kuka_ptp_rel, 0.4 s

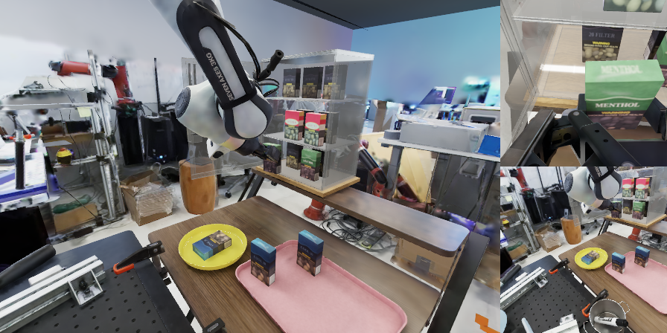R joints -9 32 22 -108 -151 160 -37, 723 165 214, 84 8 -53, 11 -99 2, 58. Camera 230 -364 427, 58 75 -32, 79 -61 0

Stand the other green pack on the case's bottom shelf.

PTP_REL {A1 -0.33, A2 0.15, A3 0.38, A4 0.06, A5 0.16, A6 -0.11, A7 -0.39}
